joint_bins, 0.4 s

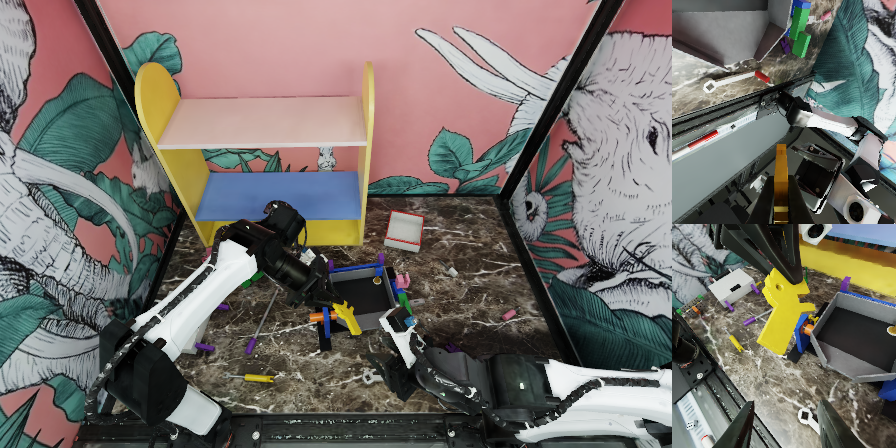R joints 84 48 45 -34 28 33, 109 -45 236, 54 65 -53, 68 -71 -19, 43. L joints -29 88 83 -70 52 -45, 202 36 253, -26 -77 -58, 28 -64 72, 8. Camera -112 36 878, 64 0 -77, -1 -100 0

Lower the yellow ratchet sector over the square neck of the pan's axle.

141 130 132 129 150 188 121 128 128 128 128 128 128 0
